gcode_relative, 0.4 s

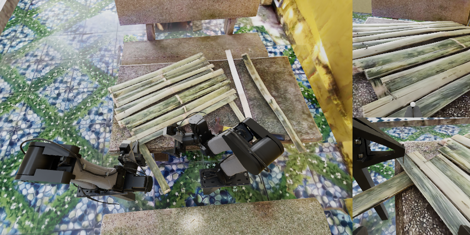R 162 -13 55, 12 91 -39, 99 -13 -1, 92. L 153 109 68, 97 -18 -17, -16 -98 15, 1. Camera -135 -45 856, 46 -3 -89, -7 -100 0

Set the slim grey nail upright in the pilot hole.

T2 G91 G1 X8.2 Y2.1 Z-4.3 A2.3 B-0.1 C3.2 S0.0
